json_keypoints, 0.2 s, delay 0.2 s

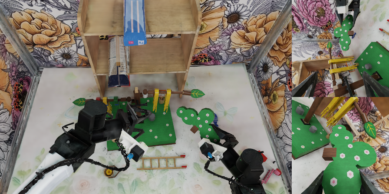R 299 -230 175, 89 42 -18, 41 -53 75, 59. L 291 9 289, 36 -86 -37, -29 27 -92, 84. Camera -8 14 926, 53 -2 -85, -2 -100 1
{"right": {"points": [192.4, -281.0, 196.9, 282.6, -209.0, 145.2, 314.9, -250.9, 204.5]}, "left": {"points": [248.5, 112.6, 333.2, 276.2, 23.4, 241.8, 306.1, -4.6, 336.9]}}

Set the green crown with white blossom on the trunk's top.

{"right": {"points": [180.4, -253.2, 226.5, 272.7, -177.5, 190.2, 292.9, -204.5, 249.3]}, "left": {"points": [242.8, 111.3, 333.2, 277.1, 21.2, 244.7, 299.9, -6.1, 342.9]}}
